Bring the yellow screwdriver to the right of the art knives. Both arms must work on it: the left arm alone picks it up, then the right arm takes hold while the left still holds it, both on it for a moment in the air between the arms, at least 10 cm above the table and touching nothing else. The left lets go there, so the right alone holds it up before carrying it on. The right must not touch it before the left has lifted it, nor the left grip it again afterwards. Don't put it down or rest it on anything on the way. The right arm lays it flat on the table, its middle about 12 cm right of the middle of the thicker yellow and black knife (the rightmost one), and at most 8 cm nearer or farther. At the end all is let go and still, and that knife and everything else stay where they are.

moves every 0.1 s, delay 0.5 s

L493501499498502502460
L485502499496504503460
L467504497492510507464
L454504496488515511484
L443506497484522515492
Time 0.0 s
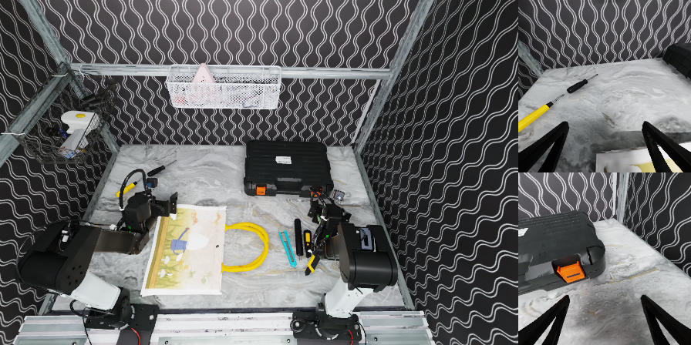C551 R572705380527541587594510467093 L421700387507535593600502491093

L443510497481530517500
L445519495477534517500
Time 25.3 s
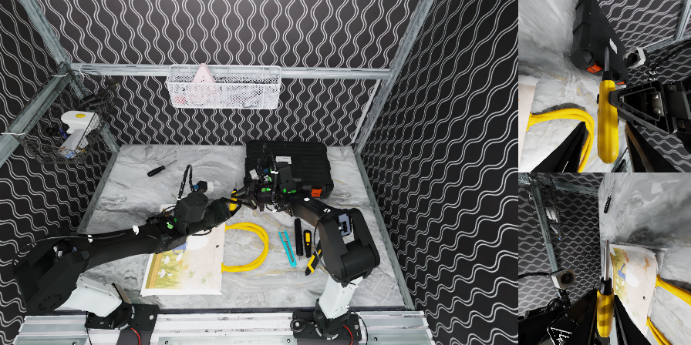C551 R486679372406532513532595494020 L490683362567543560555417499049

hold
L497496497
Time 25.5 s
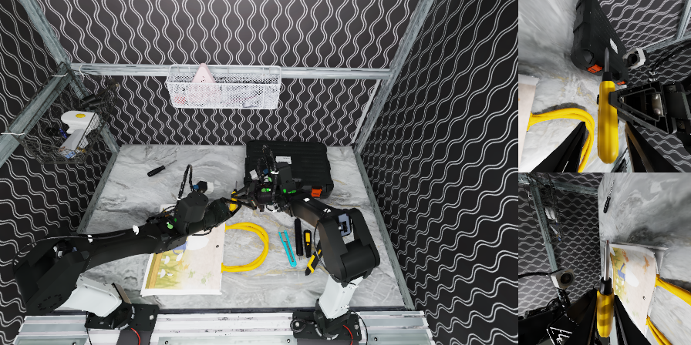C551 R486679372406532513532595493020 L490683362567544560555417499049

L493494493
R507500500 L483486483
R514500500 L474479475
R528499496 L469478471
R541497494501500499490 L470483471
R557494488501500495490 L476495477498500502500
R565492482501499491490 L481504483497500504500
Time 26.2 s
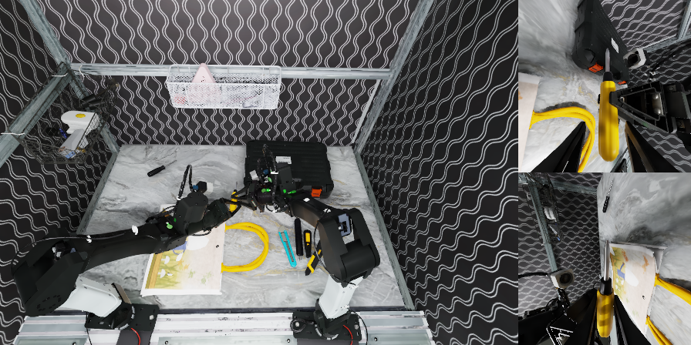C551 R486680372406533512532594493020 L489682360567544560556417500049

R572496473498499487490 L489509490497500504500
R573497468497498484490 L493509494497500503500
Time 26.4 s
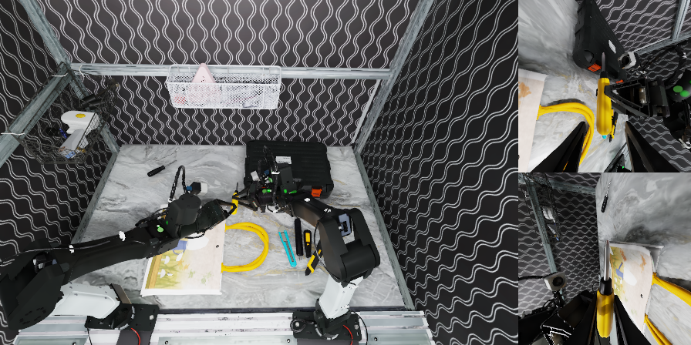C551 R490681372407534513533594492020 L484676356568541561553415498049

R572500463495498481490 L495508496
R572503459494498478490 L496505497
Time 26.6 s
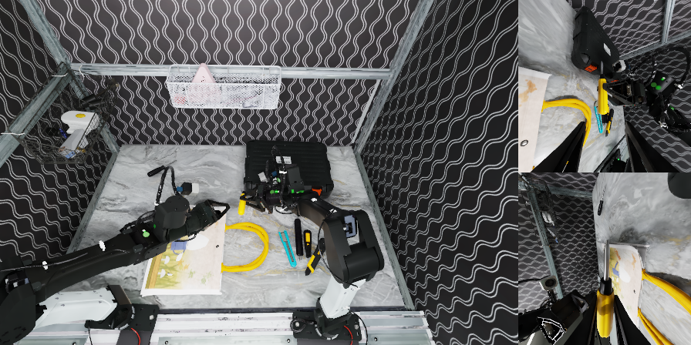C551 R498681372408536515535593491020 L480671352568539562552415497049

R572506455493499475490 L497504498
R572508454492500473490 L497502498
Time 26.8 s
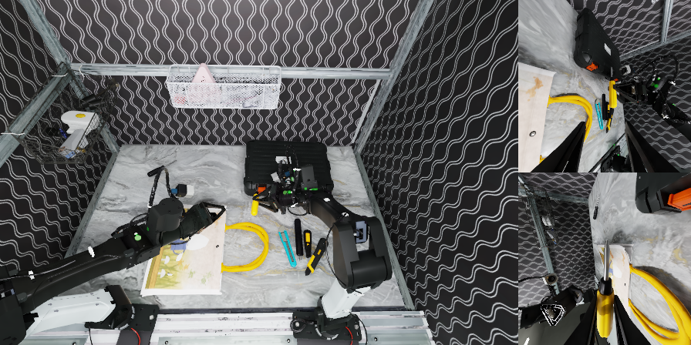C551 R511681371411542518540591490020 L478672351568541561553416498049

R572510453491500471490 L498501499
R572511454491500469490
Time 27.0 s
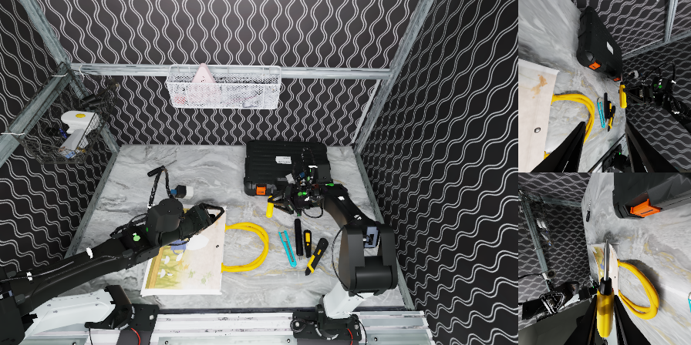C551 R523680368415549519547587488020 L478673350567543561555416499049

R572515455490501466490
R572518455489502464490
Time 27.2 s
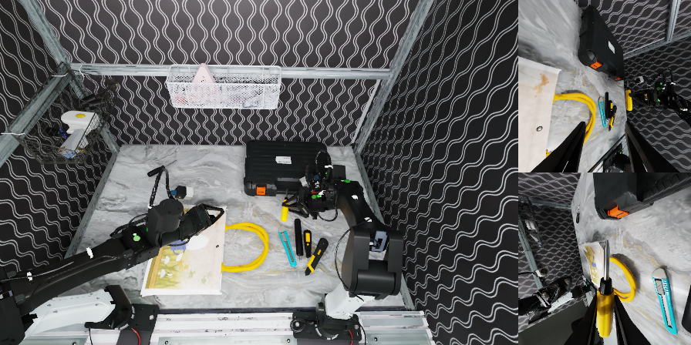C551 R535681363422559520556581484020 L478673350567543560555416499049

R567524458489503463490
R563530459487504463490
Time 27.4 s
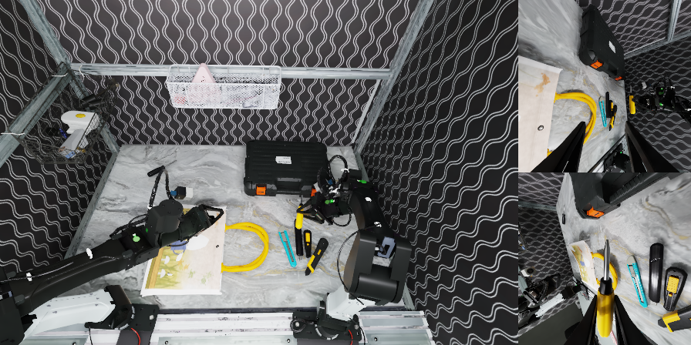C551 R547683358431569521566572480020 L477674350567543560555417499049

R556535465488504465490
R553536473490505466490
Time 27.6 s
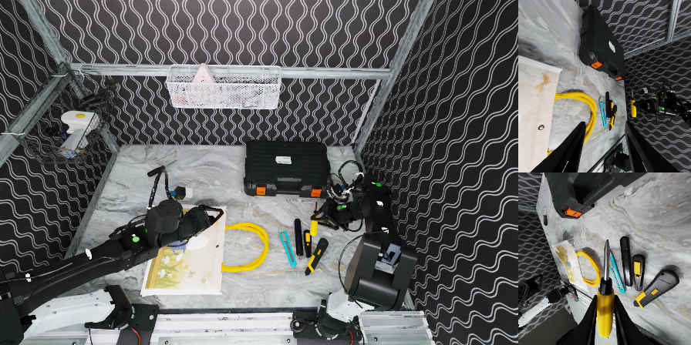C551 R558685353443580520576560476020 L477674350567543560555416499049

R545538481494505472490
R538538488496504478490
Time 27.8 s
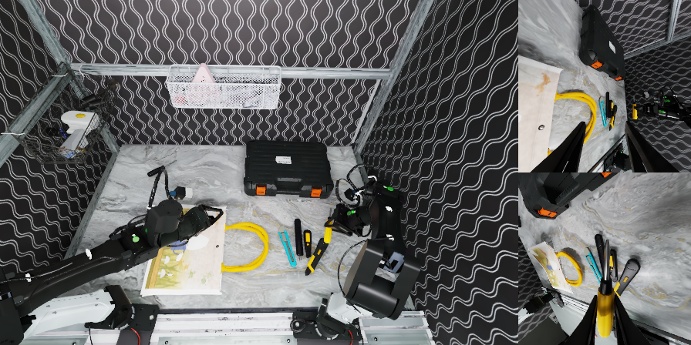C551 R565687349455587520583549473020 L477674350567543560555416499049

R529536495499503485490
R523533500500502490490
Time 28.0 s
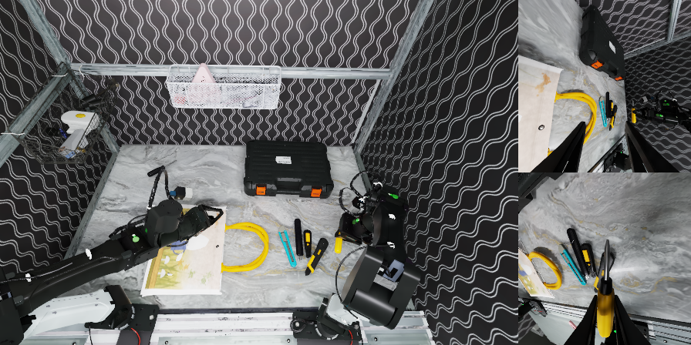C551 R574694341474596512590529468020 L477674350567543560555416499049

R516529502501501493490
R512526503500501495490
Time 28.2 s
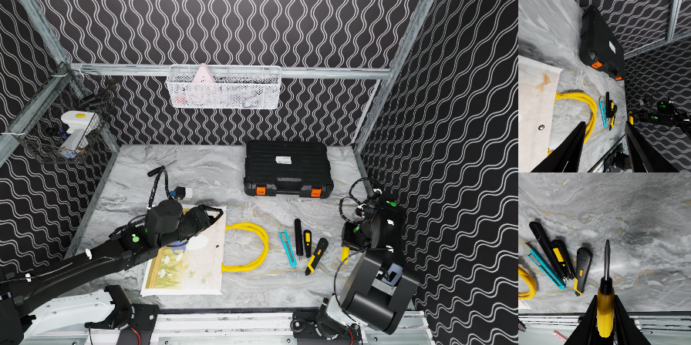C551 R580701337488599508593514466020 L477674350567543560555416499049

R509518503501501497490
R508513503
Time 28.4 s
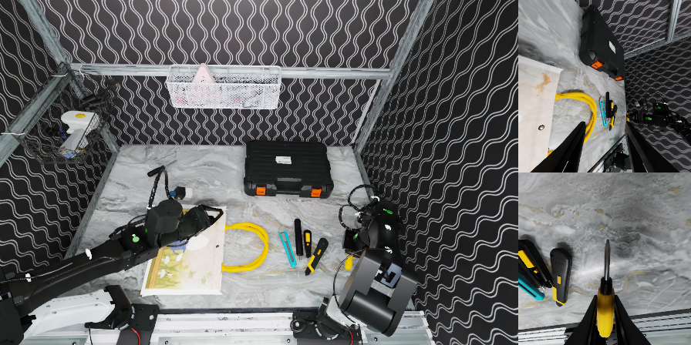C551 R583708335495600507593507464020 L477674350567543560555416499049

R506508501
R504505499
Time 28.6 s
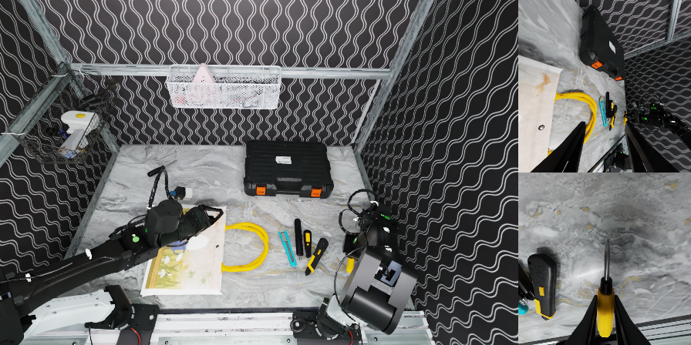C551 R585713335498600507593504463020 L477674350567543560555416499049

R502504498
R502503496
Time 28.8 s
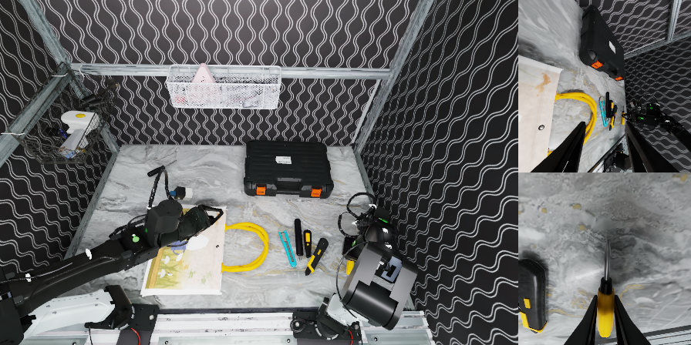C551 R586716335499600508593504464020 L477674350567543560555416499049

R501503495497501499490
R501504495497501500490
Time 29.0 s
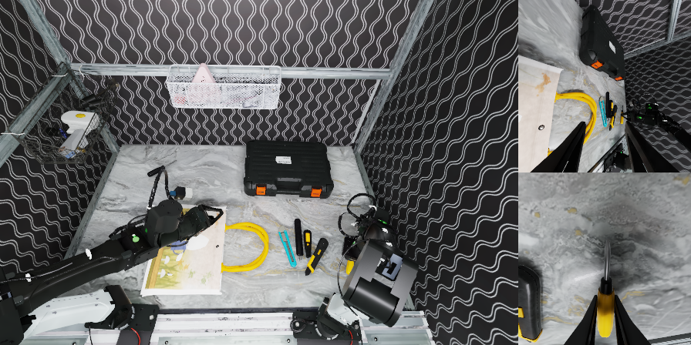C551 R587717336500600509593503463020 L477674350567543560555416499049

R501503495497501500490
R500502497
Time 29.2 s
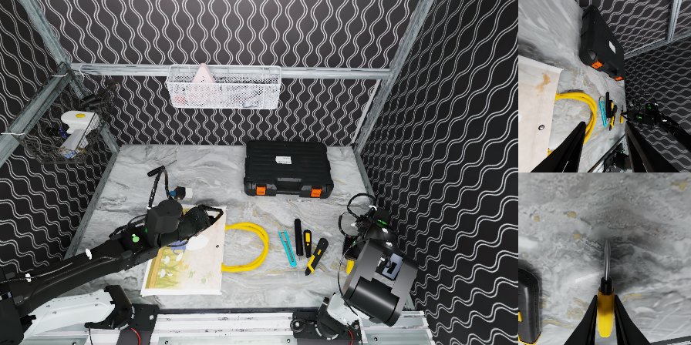C551 R587717336500600510593503464020 L477674350567543560555416499049

R500501497
R500501497
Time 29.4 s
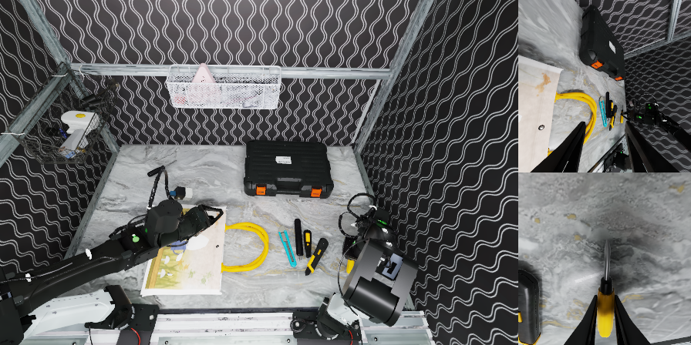C551 R587717337501599510593503464020 L477674350567543560555416499049

R500501497
R500501498
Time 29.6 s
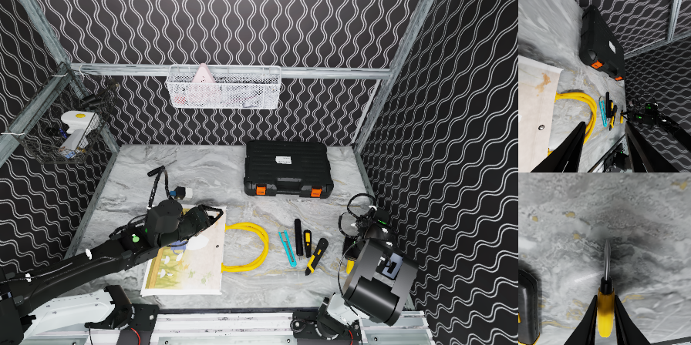C551 R587718336500600509593503463020 L477674350567543560555416499049

R501501498
hold
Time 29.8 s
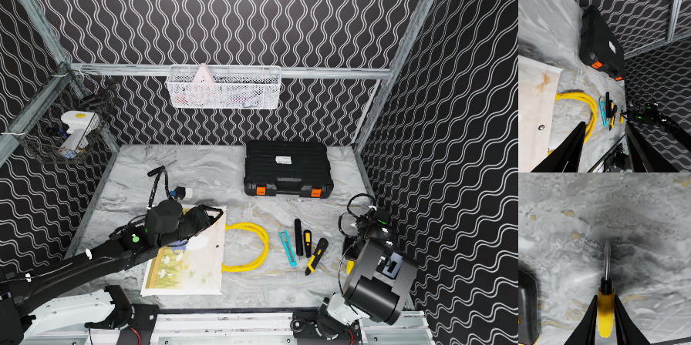C551 R587718336500600509593503463020 L477674350567543560555416499049

R501501499499500499527
R501500499499500499527
R500500500500500500518
R499498502
R498498503
R498498503
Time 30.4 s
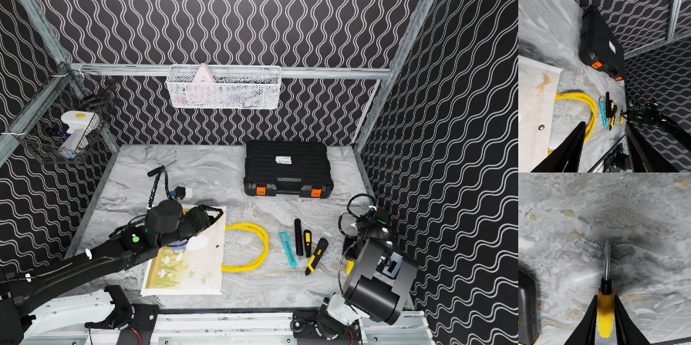C551 R587718336501600508593502463028 L477674350567543560555416499049

R499498502
R499498502
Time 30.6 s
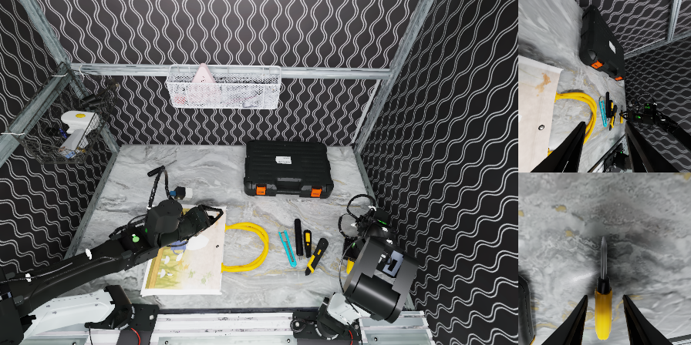C551 R588719335502600506593501463046 L477674350567543560555416499049

R499493502
R499488502
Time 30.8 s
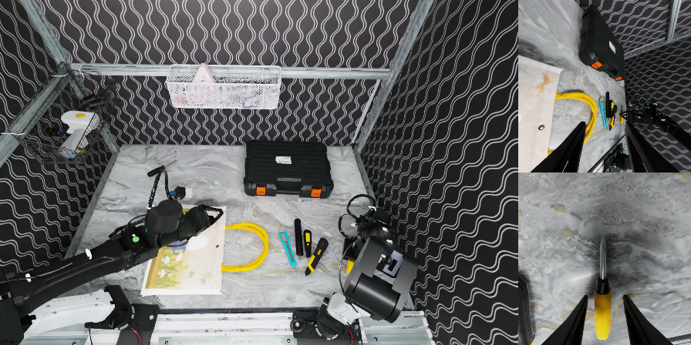C551 R588719335502600506593501463046 L477674350567543560555416499049

R499474502
R501462503
R501449504
R499443500
R496453496
